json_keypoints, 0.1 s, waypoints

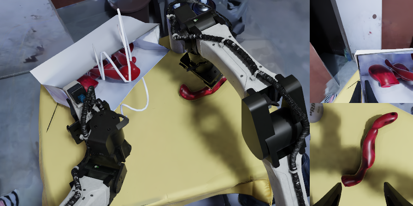R 447 -139 98, 13 -13 -98, -83 -56 -4, 65. L 387 200 223, 85 52 -10, 50 -85 -15, 6. Camera 9 -10 861, 45 3 -89, -19 -97 -12
{"right": {"points": [430.8, -123.6, 215.6, 481.9, -114.7, 99.3, 411.3, -162.8, 96.0]}, "left": {"points": [284.9, 137.4, 234.8, 393.2, 188.8, 220.5, 380.2, 210.8, 224.5]}}

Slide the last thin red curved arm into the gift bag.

{"right": {"points": [435.4, -135.1, 205.4, 480.7, -136.9, 86.6, 405.4, -175.0, 88.4]}, "left": {"points": [284.9, 137.6, 234.2, 391.8, 191.0, 220.1, 381.6, 208.4, 223.2]}}
